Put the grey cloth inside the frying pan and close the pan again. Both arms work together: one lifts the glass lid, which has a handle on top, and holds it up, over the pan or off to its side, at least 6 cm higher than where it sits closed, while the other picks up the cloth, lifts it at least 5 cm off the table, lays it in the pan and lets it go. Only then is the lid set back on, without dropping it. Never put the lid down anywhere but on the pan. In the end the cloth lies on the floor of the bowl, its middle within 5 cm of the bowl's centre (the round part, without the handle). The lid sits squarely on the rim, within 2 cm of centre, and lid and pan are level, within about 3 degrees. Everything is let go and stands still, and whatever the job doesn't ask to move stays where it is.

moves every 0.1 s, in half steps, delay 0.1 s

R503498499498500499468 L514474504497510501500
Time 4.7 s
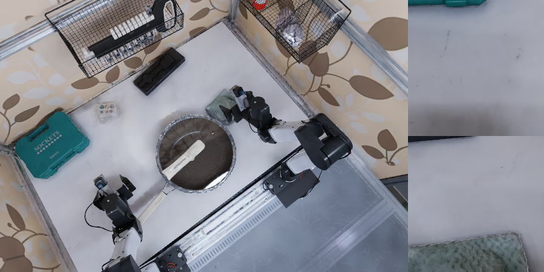C573 R527742360443544570577500563096 L408746275447554566579502562095

R505498498496498498468 L528450506496518500500
R510496498493498497483 L539422511493528501500
R507490499493498497500 L544408520493532501500
R508484501495496498500 L551416518487536501500
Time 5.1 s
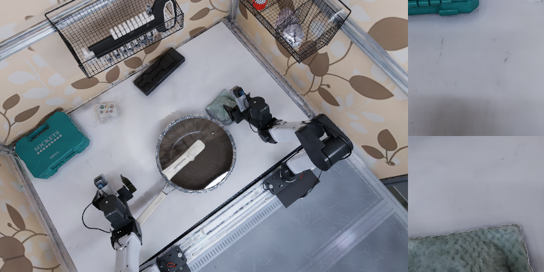C573 R528743359444547568577501563065 L411738275451554569582503557095

R503482503 L542456508484528497500
R504482502496496498500 L547464503482530496500
R504480502495494498500 L551460503482532496500
R505476502493494497500 L555440509486536498500
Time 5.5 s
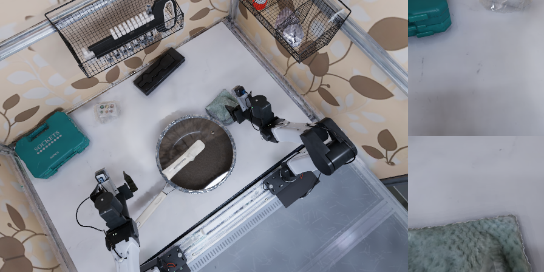C573 R530744358444551566577502564065 L417728277461558572589506545095

R509476504491494496500 L561420514488540501500
R512480499490492493500 L567424512488544501500
R511484496490492493500 L563444506487538501500
R511486494488492492500 L570452505485542500500
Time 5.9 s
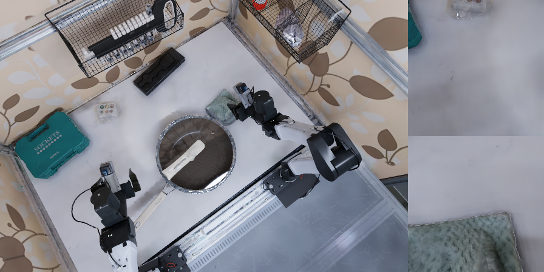C573 R532741359445555563577504564065 L425717280473561575596508528095

R512484492486492492500 L576452506485544500500
R509484495489492495500 L561458505489538500500
R511482494489492495500 L566462510489540500500
R514482493487490494500 L575472509485544500500
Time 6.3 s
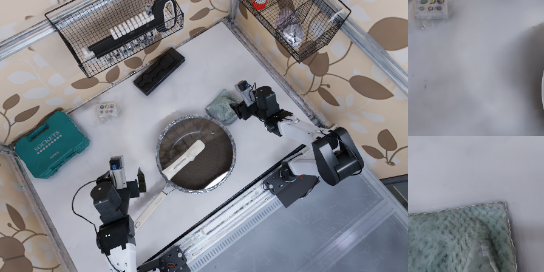C573 R534741358446561558576506565065 L434710282487565575599509509095

R517478492485490493500 L588476513483552499500
R517474492484490493500 L596474515485554500500
R516478488484488493500 L595484512485554500500
R518482484483488490500 L596490510483554499500
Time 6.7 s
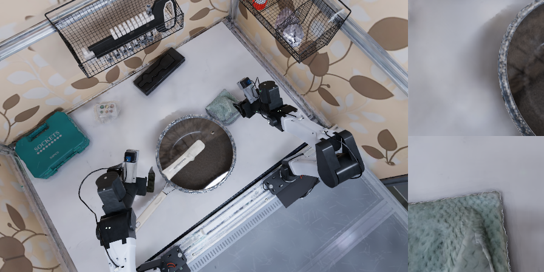C573 R537739358447568552575508566065 L446707285504571570598509485095

R521484483480488491500 L594492511483554499500
R519482482480488491500 L594490511485554500500
R518480484482490492500 L594488509487556499500
R514488482482490492500 L589488507487552499500
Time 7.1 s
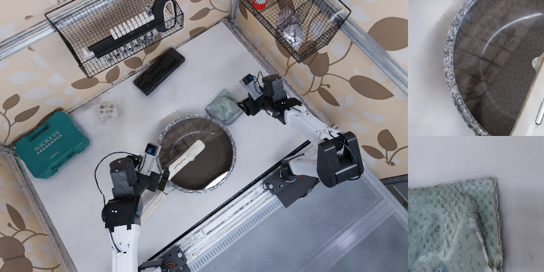C573 R541737358450574544574510567065 L460706288521577560591507459095

R512494483485490493500 L566490503490540498500
R508496486486492496500 L556490501492534499500
R506496487490492498500 L549490498493530497500
R501494492492492499500 L548488500493528497500
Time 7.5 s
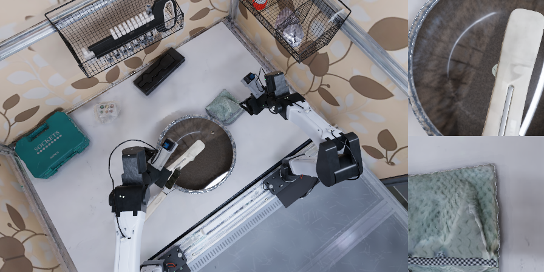C573 R543736356451578538573512568065 L470706289532580550581504442095

R501490494494494499500 L546488501495526496500
R501490498496494500500 L538490499495522496500
R501490498 L528490497497516497500
R498490499 L525488498497514497500
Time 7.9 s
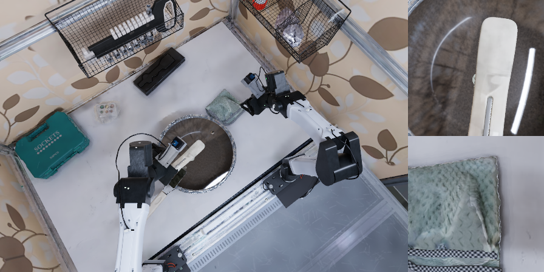C573 R544736356452580536572513568065 L475706290537582544575503434095

R498490499497496501500 L524488500497514497500
R498488499 L528488501497516497500
R497488501497496501500 L528488501497516497500
R497488501 L527490499498514495500
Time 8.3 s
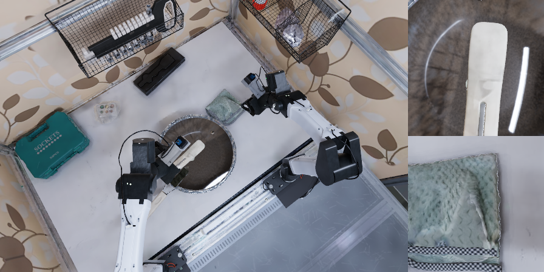C573 R545736355452581535572513568065 L477706291538583541571502430095

R497488501 L521490498498510495500
R497490501 L514490498498508495500
R497490501 L512488499500506496500
R497490501 L512488499500506496500
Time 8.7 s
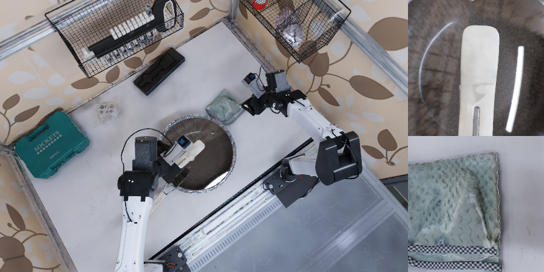C573 R545736355453581534572513568065 L479706291540583539569501428095

R497490501 L512488499500506496500
R497490501 L512488499500506496500
R496490500 L512488499500506496500
R496490500 L512488499501506494500
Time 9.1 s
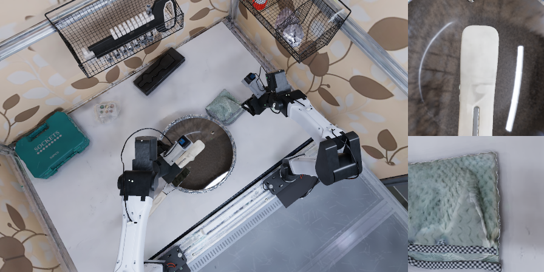C573 R545736355453581534572513568065 L479706291540583539569501428095

R497492501 L512488499501504494500
R497492501 L512490499500504496500
R497492501 L511490500500504496500
R497492501 L511490500500504496500
R497492503 L511490500500504496500
R497492503 L511490500500504496500
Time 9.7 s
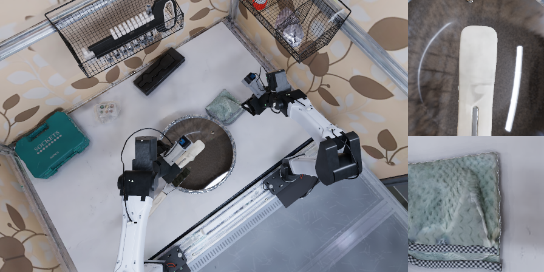C573 R545736355452581534571514569065 L479706290540583539569501427095

R497494501 L509490500500504496500
R498496499 L509490500
L505494498
L505496498
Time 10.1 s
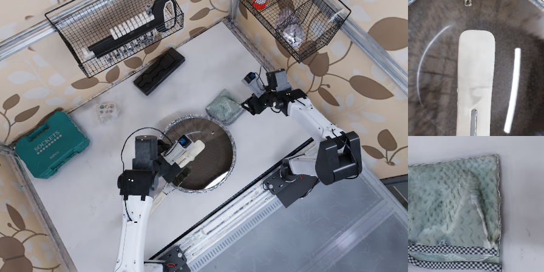C573 R545735355452581534571514569065 L480705291541583538568500427095

L505496498
R497496501 L504496500
R497496501 L504496500
L503496499
L503496499
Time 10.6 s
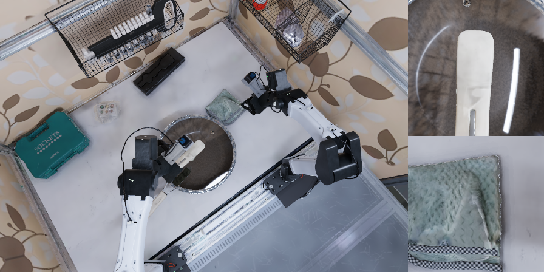C573 R544735355451581534571514569065 L480705291541583538568500427095

L503496499
L503496499
L503496499
L503496499
L503496499
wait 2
